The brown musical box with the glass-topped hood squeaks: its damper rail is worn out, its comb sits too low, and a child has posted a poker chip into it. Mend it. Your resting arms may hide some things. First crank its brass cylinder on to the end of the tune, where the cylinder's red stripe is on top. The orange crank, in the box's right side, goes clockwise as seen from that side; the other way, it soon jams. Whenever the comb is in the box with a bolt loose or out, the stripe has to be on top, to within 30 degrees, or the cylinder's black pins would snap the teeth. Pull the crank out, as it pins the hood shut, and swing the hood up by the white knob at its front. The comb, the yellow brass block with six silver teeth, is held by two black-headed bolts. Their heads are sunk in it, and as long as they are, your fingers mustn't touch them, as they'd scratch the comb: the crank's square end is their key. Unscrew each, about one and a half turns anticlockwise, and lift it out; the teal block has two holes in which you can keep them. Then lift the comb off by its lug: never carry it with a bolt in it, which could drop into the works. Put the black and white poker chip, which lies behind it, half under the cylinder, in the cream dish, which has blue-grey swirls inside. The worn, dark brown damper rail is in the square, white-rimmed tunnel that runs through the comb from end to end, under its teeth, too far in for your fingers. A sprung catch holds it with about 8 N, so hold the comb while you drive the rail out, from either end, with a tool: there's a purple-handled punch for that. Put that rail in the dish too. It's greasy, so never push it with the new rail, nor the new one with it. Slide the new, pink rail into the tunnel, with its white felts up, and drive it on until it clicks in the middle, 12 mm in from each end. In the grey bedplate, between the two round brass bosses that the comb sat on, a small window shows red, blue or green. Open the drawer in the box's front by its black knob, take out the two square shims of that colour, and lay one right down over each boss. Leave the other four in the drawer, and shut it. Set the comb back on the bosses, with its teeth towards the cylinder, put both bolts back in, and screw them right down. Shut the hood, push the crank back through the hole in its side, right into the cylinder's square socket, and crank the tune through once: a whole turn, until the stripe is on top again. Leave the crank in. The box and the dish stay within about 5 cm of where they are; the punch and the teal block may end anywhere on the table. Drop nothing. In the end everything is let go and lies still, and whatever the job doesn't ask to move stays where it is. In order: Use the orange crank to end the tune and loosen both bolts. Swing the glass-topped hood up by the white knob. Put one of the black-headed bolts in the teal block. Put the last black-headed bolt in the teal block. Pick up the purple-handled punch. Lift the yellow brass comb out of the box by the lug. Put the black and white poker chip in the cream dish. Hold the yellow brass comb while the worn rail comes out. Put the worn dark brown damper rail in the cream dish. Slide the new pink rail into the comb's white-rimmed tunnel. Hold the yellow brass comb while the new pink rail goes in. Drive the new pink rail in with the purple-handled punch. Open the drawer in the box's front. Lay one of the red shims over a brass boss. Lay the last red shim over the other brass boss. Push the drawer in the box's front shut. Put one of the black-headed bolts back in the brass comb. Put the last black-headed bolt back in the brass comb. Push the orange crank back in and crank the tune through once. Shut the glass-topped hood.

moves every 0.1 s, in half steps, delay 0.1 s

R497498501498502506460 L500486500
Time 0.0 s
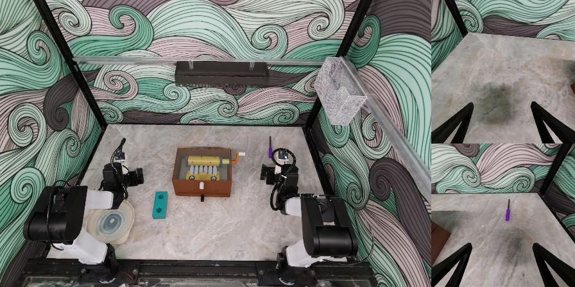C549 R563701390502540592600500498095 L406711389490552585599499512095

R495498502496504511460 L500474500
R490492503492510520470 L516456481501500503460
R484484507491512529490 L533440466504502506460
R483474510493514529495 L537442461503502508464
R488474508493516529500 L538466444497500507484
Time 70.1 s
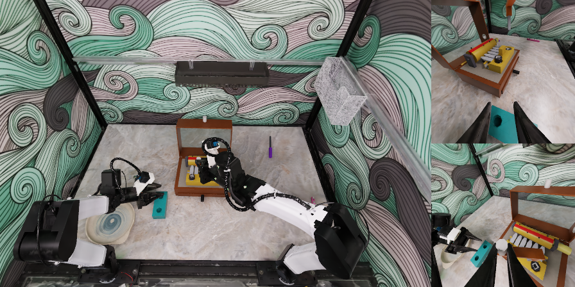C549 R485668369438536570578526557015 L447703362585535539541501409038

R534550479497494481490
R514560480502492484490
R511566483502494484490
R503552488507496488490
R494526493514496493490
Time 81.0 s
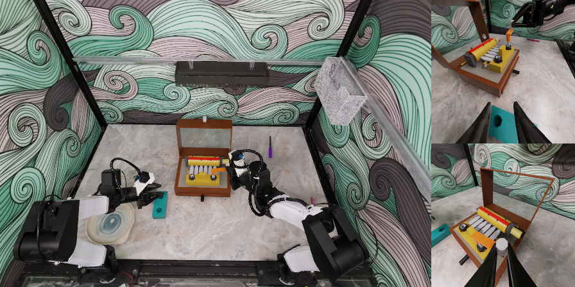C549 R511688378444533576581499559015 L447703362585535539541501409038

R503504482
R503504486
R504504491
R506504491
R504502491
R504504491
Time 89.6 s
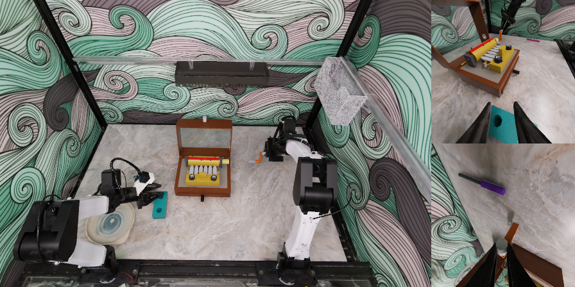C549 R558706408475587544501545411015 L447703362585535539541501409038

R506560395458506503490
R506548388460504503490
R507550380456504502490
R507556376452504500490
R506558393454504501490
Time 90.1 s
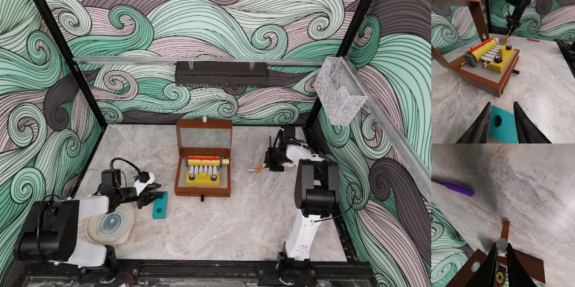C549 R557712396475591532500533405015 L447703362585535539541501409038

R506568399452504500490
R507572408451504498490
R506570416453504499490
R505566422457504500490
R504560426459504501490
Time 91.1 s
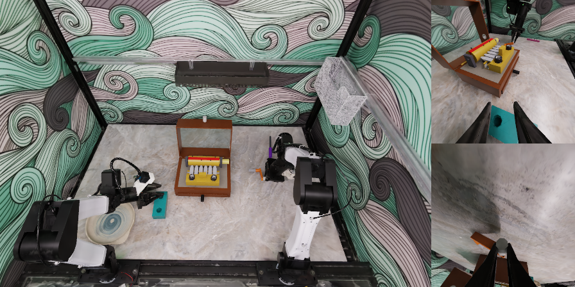C549 R558722387476596513499513401015 L447703362585535539541501409038

R503536445470502501490
R501530449472502500490
R502526451474502500490
R502526451474502500490
R504526452474502500490
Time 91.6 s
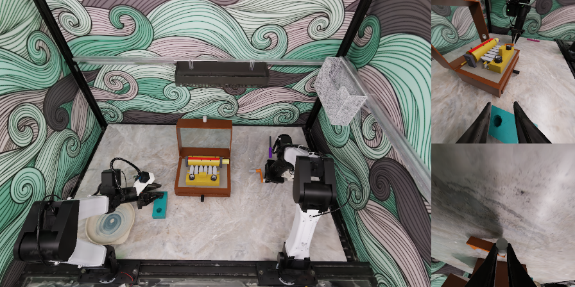C549 R558723386477597512499512401015 L447703362585535539541501409038

R502526451474502500490
R501522455478502502490
R500512463482502501490
R500506474489502500490
R501506481493502501490
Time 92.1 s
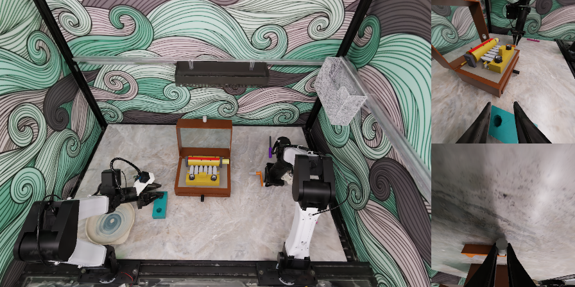C549 R558726381476597503498502400015 L447703362585535539541501409038

R501506487
R501504492
hold
hold
hold
hold
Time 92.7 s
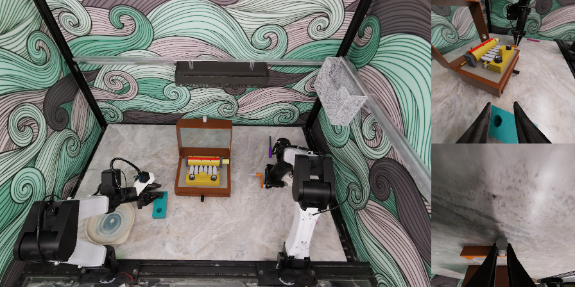C549 R558726380476597501498501400015 L447703362585535539541501409038

hold
hold
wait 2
R501500498499498497519 L500488500500500500495
R500500500499498497519 L502476501500500500495
R500500500499498497516 L520468508492486503500
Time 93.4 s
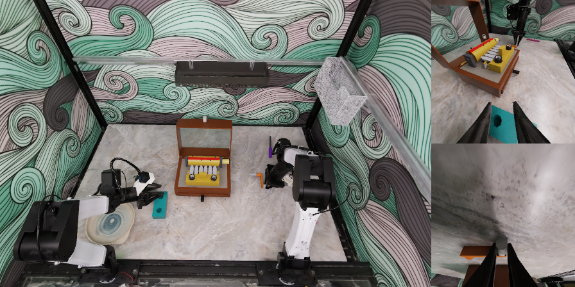C549 R559727379476597500497500400033 L447702361585535539541501409034

R498496506 L540464518489474506500
R497496507 L555472524481460510500
R497496507 L552480536478450511500
R501484507 L545488544474440511500
R505472509 L539484552476436512500
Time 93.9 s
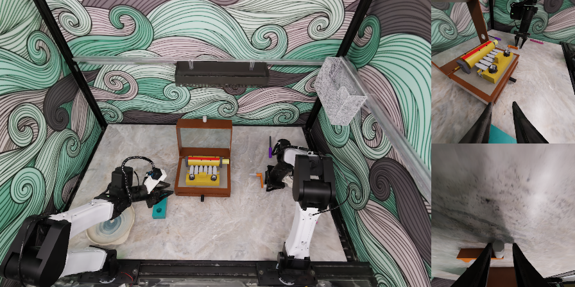C549 R559727379477597500497499400033 L459699360577545544552495415034

R510444508 L538476556480434513500
R513420505 L534476555480434513500
R512428503 L514490545483446510500
R514438514511488494506 L512502541480444512500
R511454526517476485506 L518506535477444514500
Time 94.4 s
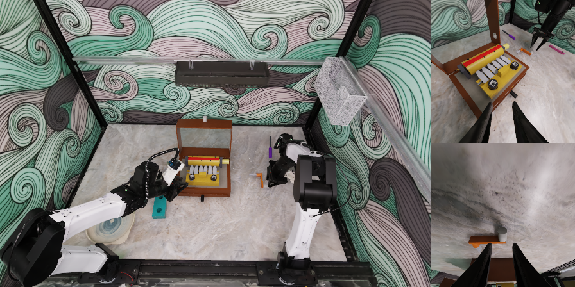C549 R560719380477597500498499400035 L469694366560555557573491432034

R512468541522466478500 L535496536479442515500
R514474551525460475500 L542488536479442515500
R512480556528456473500 L531492536479438515500
R512486561528454473500 L527498535477436519500
R514490566529454471500 L525502529477436519500
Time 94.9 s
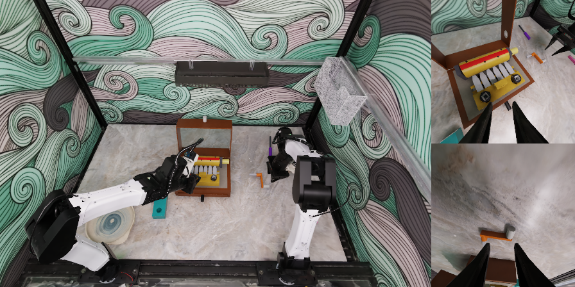C549 R562716386489599506519508402038 L483691371540568562589489455034

R514492572531454471500 L525502525477438521500
R515494575531454471500 L522504522477438521500
R515498575531454471500 L520504519476440523500
R514494577532454470500 L518508514475440525500
R514492579532454470500 L515514510474442526500
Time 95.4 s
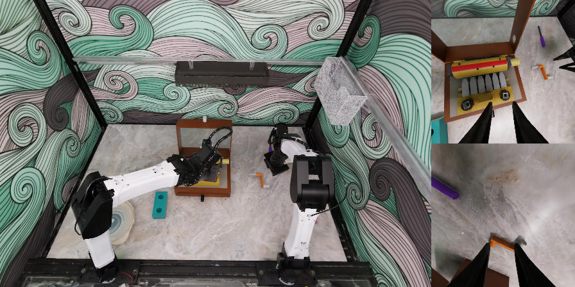C549 R564715396502598519548516414038 L499687377514580559599491488034

R514492579532454470500 L499542502480452524500
R512494578532454470500 L481570494484464524500
R512496578532454470500 L463566490490476524500
R511496575532454470500 L469540496497484518500
R510498573530454469500 L478516502503488514500
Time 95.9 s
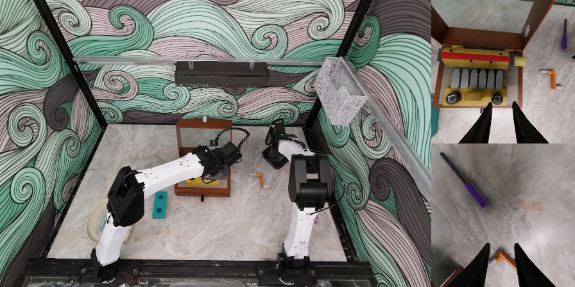C549 R566715405510594533569518430038 L500694376500586552600497504034

R509498575530454469500 L481508503504492510500
R510496577532454468500 L485506505504494510500
R507494578532452468500 L487506506504494510500
R507492578534452468500 L488508504504496510500
R507488580534454468500 L492506503503498508500
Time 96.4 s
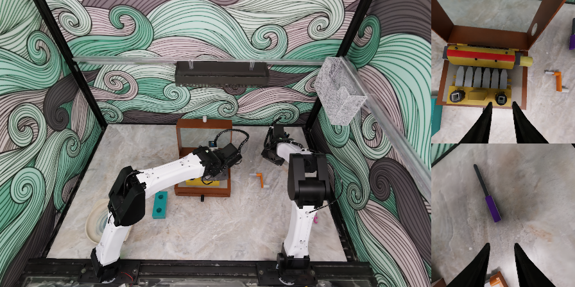C549 R567717414514587548588512453038 L498695376496585552600501507034

R508486577533456470500 L497502503
R506484571532458474500
R505482562530464478500
R504488553526472484500
R504494545522480489500
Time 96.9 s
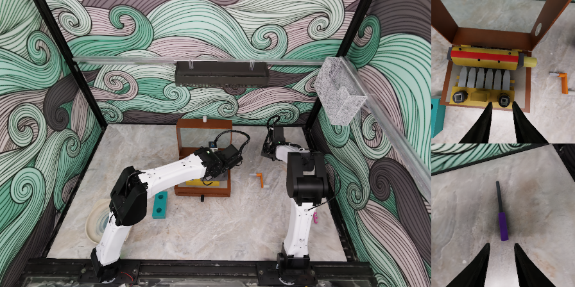C549 R568717421513579560597503475038 L497695376494584553600503507034

R501500539518484492500
R501504535517486494500
R502504533517486494500
R503504531517488496500
R502498527516490498500
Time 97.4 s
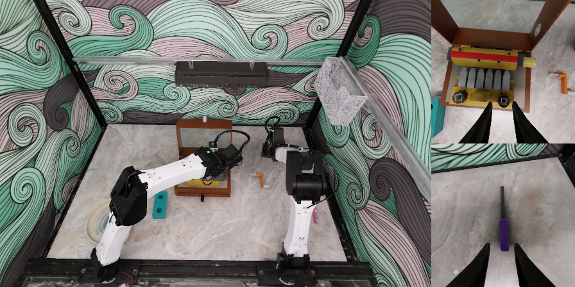C549 R568720424512576564598499482038 L498695376494584554600503507034

R501492524515492500500
R500488522515494500500
R500486522513496501500
R501488520513496501500
R499488519513496501500
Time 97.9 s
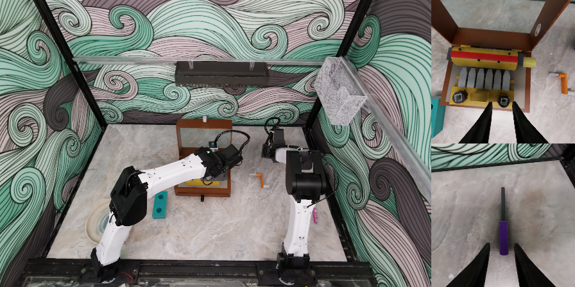C549 R568720425512575565599498484038 L498695376494584554600503507034

R500490517510496502500
R499494513508498501500
R501496509
R500498504
hold
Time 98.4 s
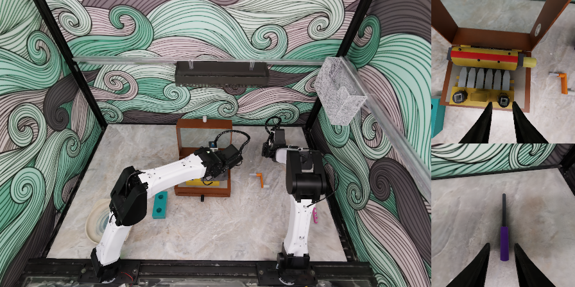C549 R568719427511571569599499485038 L498695376494584554600503507034

hold
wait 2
L501506498
L503510499
L503522497
L502530494
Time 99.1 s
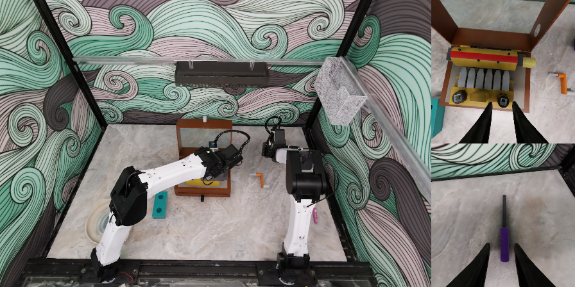C549 R568719427511571569599499485038 L498695377494584554600502507034

L501536492
L499534491
L500532494
L500530496
L499532497
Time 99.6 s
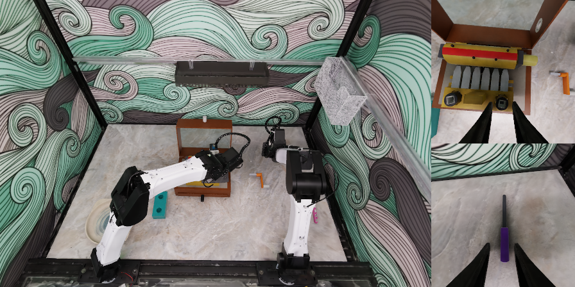C549 R568719427511571569599499485038 L499699376495584554600502507034

L497532497
L498526495
L496520494
L496516494
L496516494
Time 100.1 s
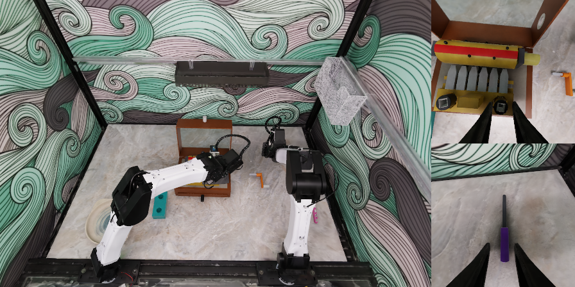C549 R568719427511571569599499485038 L499701377495584554600501507034

L494516493
L494516493
L494512493
L497506497
hold
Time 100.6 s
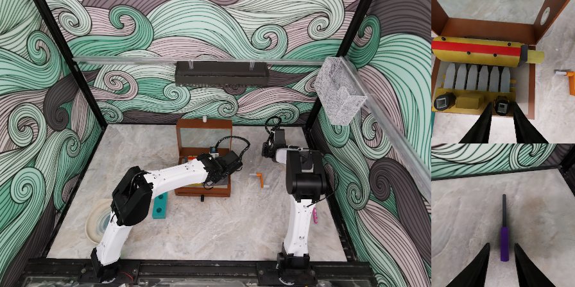C549 R568719427511572569599499485038 L498703376494584553600503507034

hold
hold
hold
L500498500501500498466
L500498500501500498466
L500498500500500500478
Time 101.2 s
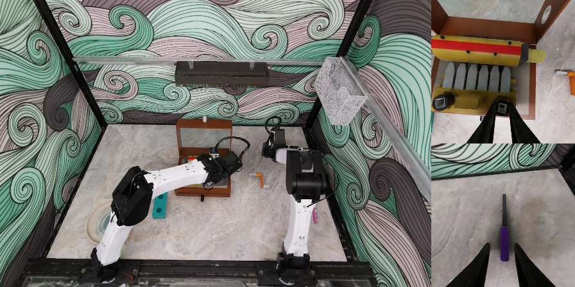C549 R568719427511572569599499485038 L498703376494584554600503507023

L500498500501500498478
L500498500501500498478
L500492500
L500486500
L500466500
L500444500
L500414500
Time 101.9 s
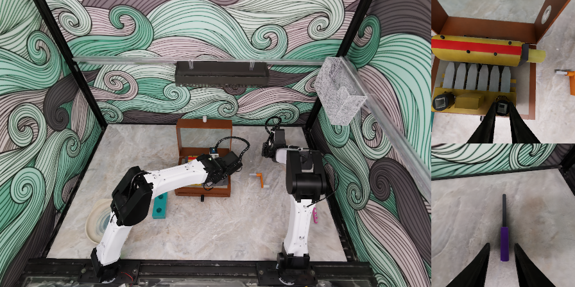C549 R568719427511572569599499485038 L498701376494584553600502507023

L500394500
L492380499
L480382492499502504490
L445422482495508507490
L415458475494512509490
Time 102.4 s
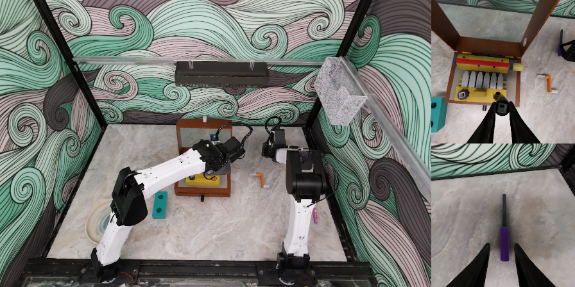C549 R568719427511572569599499485038 L500683377498583555600498506023

L400482471496518509490
L403476485502518501490
L418472495507522494490
L426480496509524493490
L452480500509520493490
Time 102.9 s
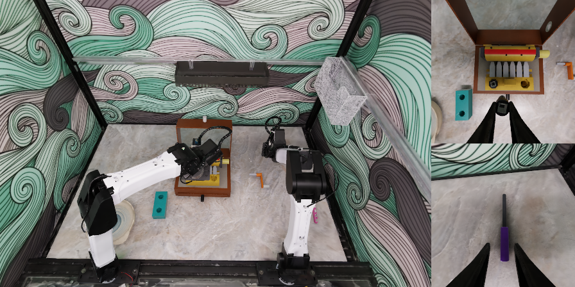C549 R568719427511572569599499485038 L478686369497587550600505497023

L454482501509520493490
L450484501509522493490
L429492495509522495490
L446482500509518495490
L450480501509520493490
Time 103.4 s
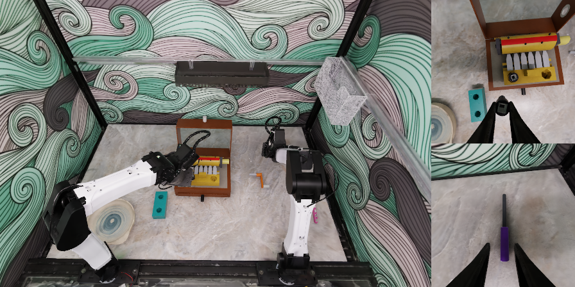C549 R568719427511572569599499485038 L464689366502587550599504489023

L448486501509524493490
L428496493508524497490
L448488496508522497490
L455490499510522496490
L453502499510524496490
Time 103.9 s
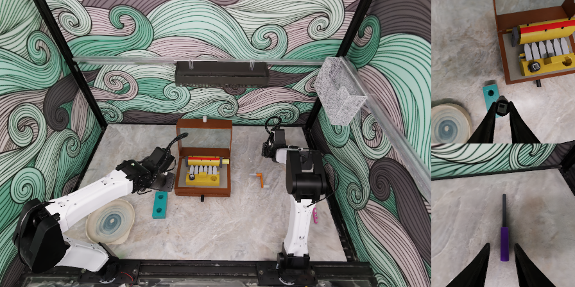C549 R568719427511572569599499485038 L452691363508586550598502480023

L441514496508522497490
L459520501510520497490
L486520509510518496490
L499524513510516496490
L504510517510512496490
